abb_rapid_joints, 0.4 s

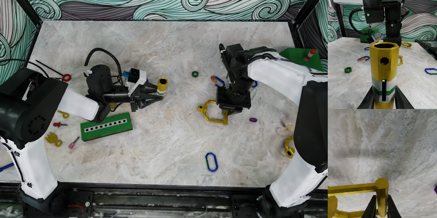R joints 15 108 73 -61 -5 22, 300 -214 38, -14 6 -99, -13 -99 -4, 15. L joints -21 120 44 62 63 9, 332 17 102, 8 -99 -8, -100 -8 5, 28. Camera -2 -18 698, 42 3 -91, 2 -100 -2
T_ROB_R: MoveAbsJ [14.9,108.5,72.9,-61.2,-5.4,21.5], vmax, fine, tool0;
T_ROB_R: g_MoveTo 14.6;
T_ROB_L: MoveAbsJ [-20.7,119.5,44.1,62.0,63.5,9.3], vmax, fine, tool0;
T_ROB_L: g_MoveTo 28.2;

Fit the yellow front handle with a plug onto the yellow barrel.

T_ROB_R: MoveAbsJ [14.8,99.9,76.1,-58.0,-13.4,11.8], vmax, fine, tool0;
T_ROB_R: g_MoveTo 0.0;
T_ROB_L: MoveAbsJ [-21.9,115.1,41.5,62.6,64.2,-9.7], vmax, fine, tool0;
T_ROB_L: g_MoveTo 0.0;
